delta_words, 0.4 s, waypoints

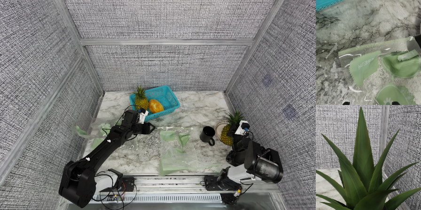R 486 713 434, 19 -8 98, 98 -3 -20, 25. L -45 716 400, 65 64 41, 76 -56 -33, 41. Camera 887, 0 78 63, 100 0 0

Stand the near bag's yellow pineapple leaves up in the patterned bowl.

R right 13 down 9 near 4 tipnear 2 cw 3 tipleft 3 close 25 L right 9 up 21 away 1 tipaway 3 cw 2 tipright 4 open 1
